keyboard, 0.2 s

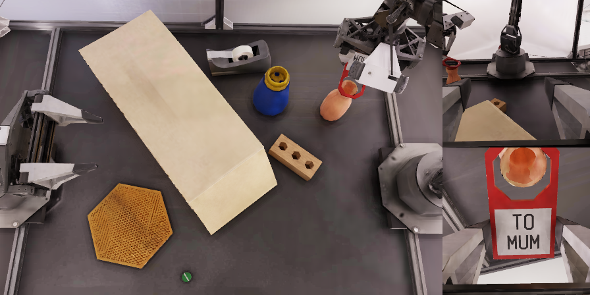R 290 604 378, 2 100 7, -95 0 32, 51. L -180 456 151, 100 -5 -2, -2 1 -100, 61. Camera 773, 1 95 30, 100 -1 0

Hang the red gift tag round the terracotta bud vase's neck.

R> f5 s1 x11
